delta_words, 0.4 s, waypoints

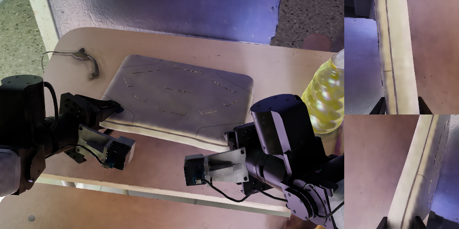R 93 634 406, -34 66 67, -13 -74 66, 33. L -111 646 475, 63 45 63, -21 89 -42, 38. Camera 706, -1 80 59, 100 1 0

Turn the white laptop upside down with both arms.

R left 4 down 13 away 9 tipaway 9 ccw 1 tipleft 4 open 41 L right 2 up 22 away 11 tipaway 5 tipright 1 close 38
